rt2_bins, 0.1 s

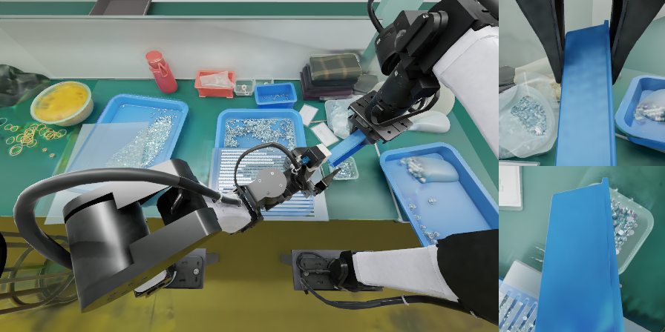R 300 -255 188, 7 -11 -99, -85 -52 0, 29. L 255 -180 154, 52 -85 3, -85 -52 1, 68. Camera 52 2 559, 41 1 -91, 1 -100 0

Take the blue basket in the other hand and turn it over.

0 128 128 128 128 129 128 255 128 128 128 128 128 128 65
